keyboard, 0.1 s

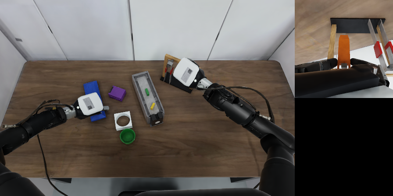R 175 676 484, 28 82 50, -88 0 47, 23, tips -45 137 167, -42 175 165, -39 123 101, -55 122 97, -76 121 92. L -230 816 360, -6 99 15, 95 1 31, 66, tips 32 113 180, 30 197 176, 27 120 107, 46 120 106, 66 124 106. Camera 828, 0 88 47, 100 0 0

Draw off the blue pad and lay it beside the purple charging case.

R> a1 f3 x23 L> x47
